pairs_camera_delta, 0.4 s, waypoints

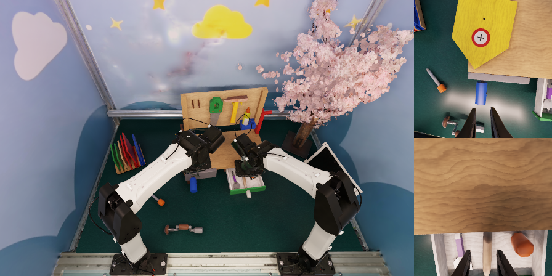R 158 147 882, -5 39 92, 100 -3 6, 32. L -50 105 779, -12 29 95, 98 -13 17, 18. Camera 897, 1 -63 -77

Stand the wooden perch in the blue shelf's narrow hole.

R: position x=+4 y=+9 z=+12 rotation rx=+0.1 ry=+1.1 rz=-0.2 grip=+1 | L: position x=+0 y=+0 z=+0 grip=+1
